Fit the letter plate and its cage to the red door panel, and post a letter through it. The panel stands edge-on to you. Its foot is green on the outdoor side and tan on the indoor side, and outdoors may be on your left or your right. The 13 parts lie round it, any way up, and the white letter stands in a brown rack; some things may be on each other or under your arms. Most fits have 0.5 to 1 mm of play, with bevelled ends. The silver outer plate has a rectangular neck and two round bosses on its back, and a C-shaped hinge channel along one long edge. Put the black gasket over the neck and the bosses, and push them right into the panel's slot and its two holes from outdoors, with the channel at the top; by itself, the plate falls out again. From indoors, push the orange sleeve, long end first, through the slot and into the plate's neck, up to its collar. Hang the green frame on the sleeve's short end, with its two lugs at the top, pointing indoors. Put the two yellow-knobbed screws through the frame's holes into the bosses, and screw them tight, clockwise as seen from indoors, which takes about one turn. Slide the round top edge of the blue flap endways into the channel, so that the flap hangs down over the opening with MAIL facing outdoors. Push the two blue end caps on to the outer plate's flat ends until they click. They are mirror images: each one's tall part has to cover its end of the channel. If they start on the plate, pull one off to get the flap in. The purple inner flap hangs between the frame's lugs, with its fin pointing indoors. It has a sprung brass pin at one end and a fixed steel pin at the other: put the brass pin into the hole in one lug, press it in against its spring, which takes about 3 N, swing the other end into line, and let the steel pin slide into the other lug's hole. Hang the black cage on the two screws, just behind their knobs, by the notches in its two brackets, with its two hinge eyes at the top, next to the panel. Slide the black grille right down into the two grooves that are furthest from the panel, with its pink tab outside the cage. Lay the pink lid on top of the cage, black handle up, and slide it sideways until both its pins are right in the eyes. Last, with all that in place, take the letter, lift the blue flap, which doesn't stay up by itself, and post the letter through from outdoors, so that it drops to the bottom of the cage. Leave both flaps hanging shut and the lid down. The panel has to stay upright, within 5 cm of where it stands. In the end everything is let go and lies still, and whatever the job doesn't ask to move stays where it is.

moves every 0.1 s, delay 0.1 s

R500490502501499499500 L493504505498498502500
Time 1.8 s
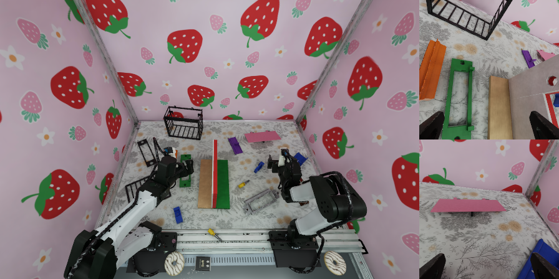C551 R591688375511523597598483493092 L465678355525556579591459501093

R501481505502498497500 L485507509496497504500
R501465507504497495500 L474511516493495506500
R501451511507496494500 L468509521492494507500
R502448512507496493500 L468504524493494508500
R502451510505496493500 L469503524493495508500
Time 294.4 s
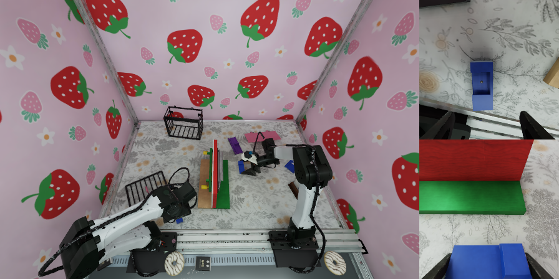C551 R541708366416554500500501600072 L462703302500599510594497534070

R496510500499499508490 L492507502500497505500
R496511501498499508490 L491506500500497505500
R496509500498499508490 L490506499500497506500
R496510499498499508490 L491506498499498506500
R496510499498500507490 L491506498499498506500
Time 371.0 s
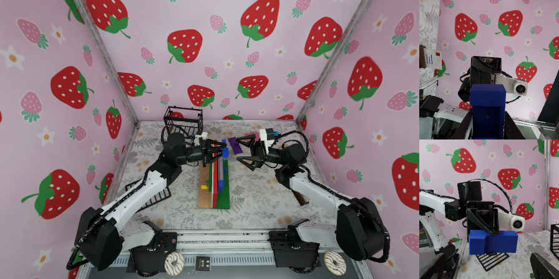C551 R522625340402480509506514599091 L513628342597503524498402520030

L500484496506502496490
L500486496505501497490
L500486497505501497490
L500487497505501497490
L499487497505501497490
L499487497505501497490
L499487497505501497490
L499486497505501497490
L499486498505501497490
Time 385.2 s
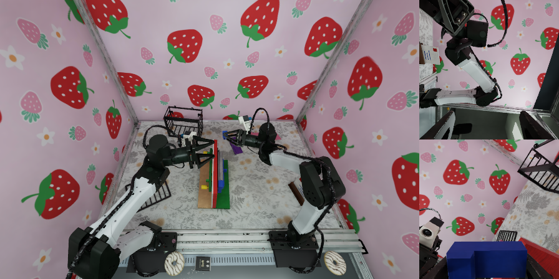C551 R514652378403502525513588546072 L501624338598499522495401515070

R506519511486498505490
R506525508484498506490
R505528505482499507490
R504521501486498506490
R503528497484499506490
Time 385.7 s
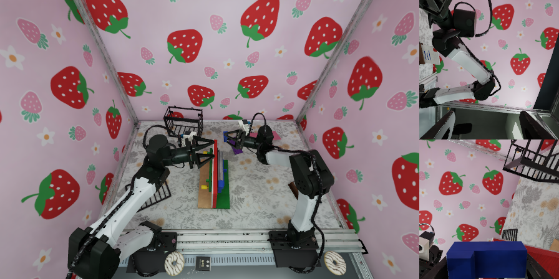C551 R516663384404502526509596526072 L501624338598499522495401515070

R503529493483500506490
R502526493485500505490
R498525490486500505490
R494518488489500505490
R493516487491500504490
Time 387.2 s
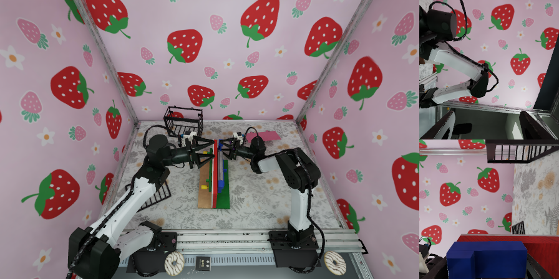C551 R510675380404500529500600501072 L501624338598499522495401515070

R501507494
R501507494
R501507494
R501507494
R501507494
R501506495
R500504497
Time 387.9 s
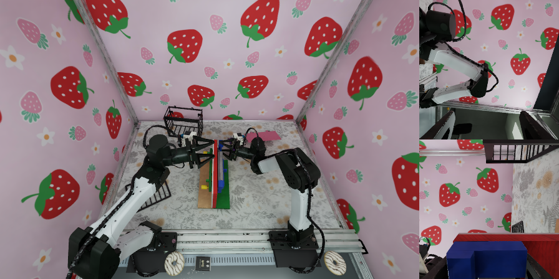C551 R510676379404501529501600499072 L501624338598499522495401515070

R500501498
hold
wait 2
R499500497
R497500494
R497499495
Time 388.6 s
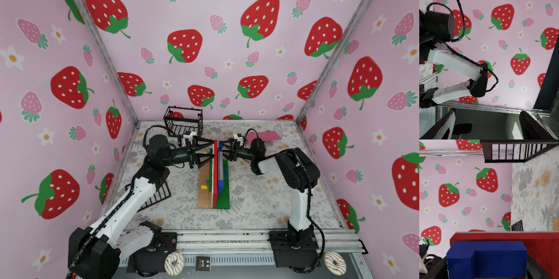C551 R510677379404501529501600499072 L501624338598499522495401515070

R497497497
R499495499
R500495500
R500495500
R500495500
R500495500
R500495500
R499495500
R499495500
R500496500
R500496500
R500496499
R500496500
R500495500
R499495500
R500496500
R500495500
R500495500
R500495500
R499496500
R500496500
R500495500
R499495500
R500496500
R500495501
R500495501
R500495501
R500495502
R500495502
R500495502
R500495502
R500495502
R500495501
R499495501
R499495501
R500495502
R500495502
R500495501
R499495501
R499495501
R500495501
R500495502
R500495502
R499495501
R499495501
R499495501
R500495502
R500495502
R500495501
R499496501
R499496501
R500497501
R500497501
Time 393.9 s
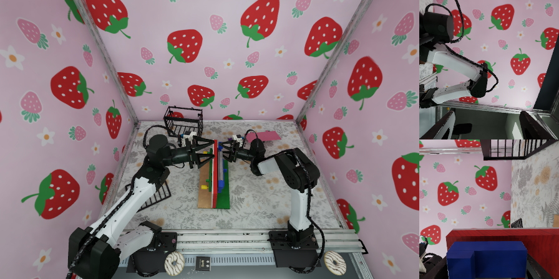C551 R510677378404501528501600498072 L501624338598499522495401515070

R500497500
R500497499
R500497499
R500497499
R500498499
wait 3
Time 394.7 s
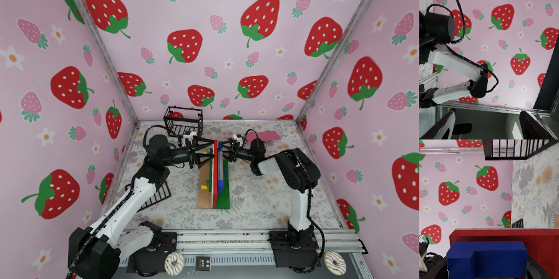C551 R510676378404501528500600499072 L501624338598499522495401515070

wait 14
R499500499
R499500498
R498500498
R498500498
R498500498
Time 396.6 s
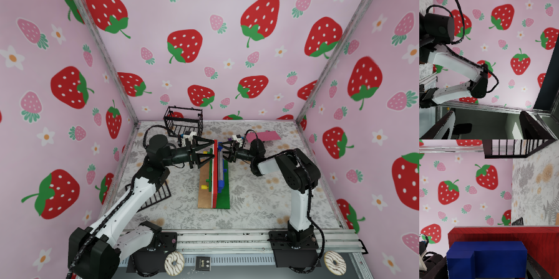C551 R509676377404501527500600499072 L501624338598499522495401515070

R499500498
R499499498
R499499497
R499498497
R499498496
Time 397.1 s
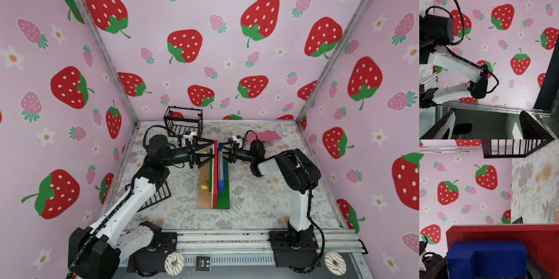C551 R509677376404501528501600498072 L501624338598499522495401515070

R499498498
R499498498
R499498500
R499498500
R499498499
R499498499
R499498499
R499498499
R499498500
R499498500
R499498500
R499498500
R499498500
R499498500
R499498500
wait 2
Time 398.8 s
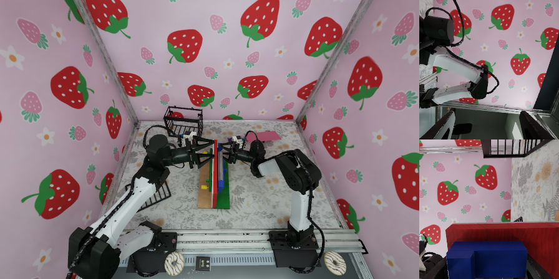C551 R509677375404501528501600498072 L501624338598499522495401515070

hold
hold
hold
hold
R498501495500497500508
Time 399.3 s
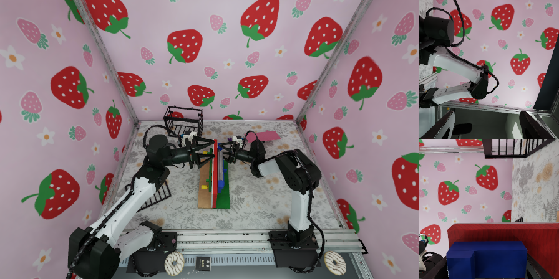C551 R509676375404501529501600499072 L501624338598499522495401515070

R496502490500495500500
R495502485499493500500
R494503481499491500500
R492504476499489499500
R491504472498488499500
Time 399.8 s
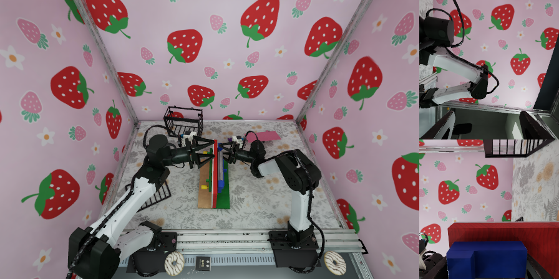C551 R509676375404501528500600499072 L501624338598499522495401515070

R491504471498488499500
R490504470498488499500
R490504469498487499500
R489504467498486499500
R488505464497485499500
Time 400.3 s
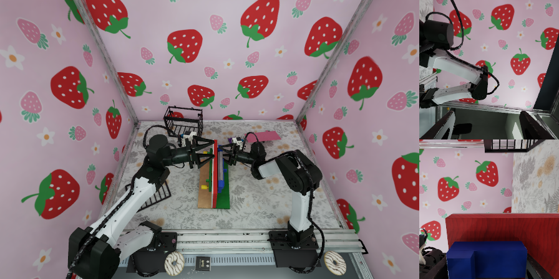C551 R509677372404500526500600499072 L501624338598499522495401515070

R487505459497483499500
R486506457497482499500
R486506455497481498500
R486506457496481498500
R486506458497481498500
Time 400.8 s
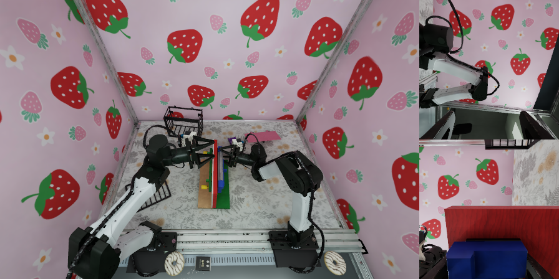C551 R509677370404500526500600500072 L501624338598499522495401515070

R486506458497481498500
R486506458497481498500
R489505467497485499500
R491504474498488499500
R491503476498488499500
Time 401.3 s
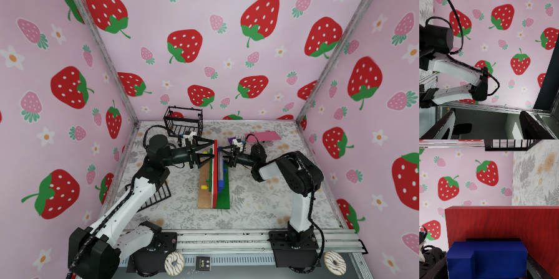C551 R509677370404500528500600500072 L501624338598499522495401515070

R493503481498491499500
R494502484498493499500
R495502487499494499500
R496501488499495499500
R497501491499496499500
R498501494499497499500
R499500496499499500500
R500500499499500500500
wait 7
R502501501499501499519
R504502503499502499519
R505503504498502499511
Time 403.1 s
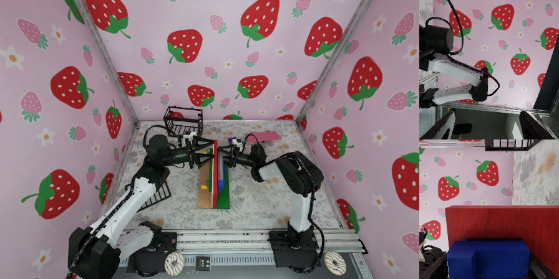C551 R508675369404500527500600500090 L501624338598499522495401515070

R506506506498502499500
R506508505497502499500
R506508505497502499500
R511508504497502499500
R517508502497502498500
R525508499497502498500
R532505498
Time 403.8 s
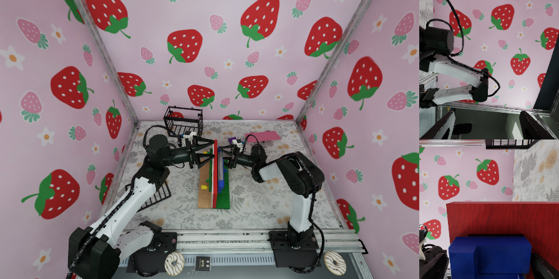C551 R510676368404500527500600499090 L501624338598499522495401515070

R534499504503506495500
R532494510506509492500
R527496513509512486500
R525504516509515482500
R524524515507516477500
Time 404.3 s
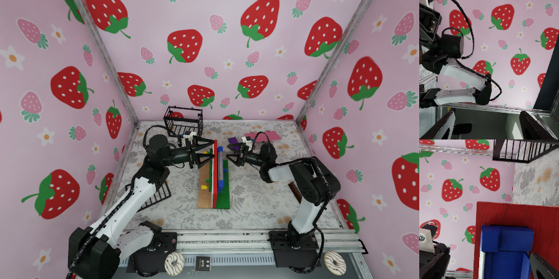C551 R520668369407502536507599511090 L501624338598499522495401515070

R524539514504517475500
R525549511503516472490
R525551509503515471490
R525549507505513471495
R526549506506512470500
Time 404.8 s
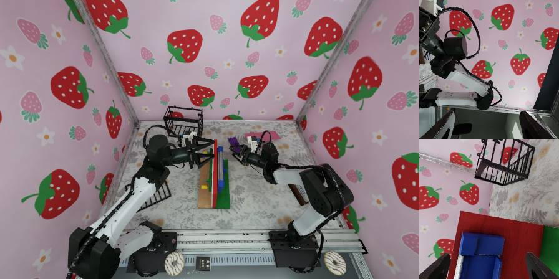C551 R526676372417519552532593518081 L501624338598499522495401515070

R525548505506510470500
R525546505507509470500
R525542507508508470500
R526539509508508470500
R526537511508507470500
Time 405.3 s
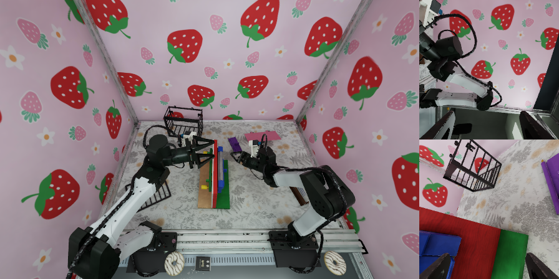C551 R532688374433537564564573524081 L501624338598499522495401515070

R527538512508507469500
R526538513507506469500
R526540514506506469500
R525538515506505469500
R524534518507505469500
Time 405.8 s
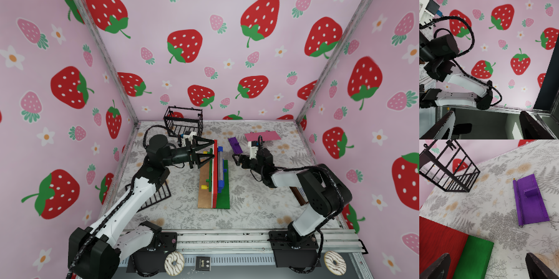C551 R537694377448545573583549529081 L501624338598499522495401515070

R522530520508504470500
R521527522509504470500
R519526523509504473500
R516523523509504476500
R513519521508503481500
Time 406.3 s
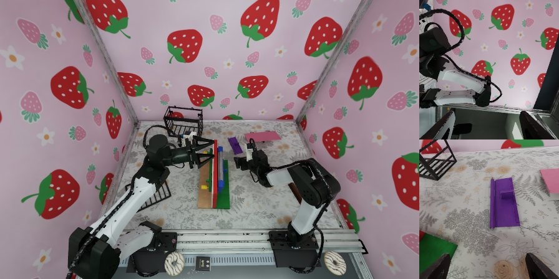C551 R542704382466551579594516530081 L501624338598499522495401515070

R509514520505503487500
R507511518503503492500
R505510517502502495500
R505513514500502496500
R505516513499502497500
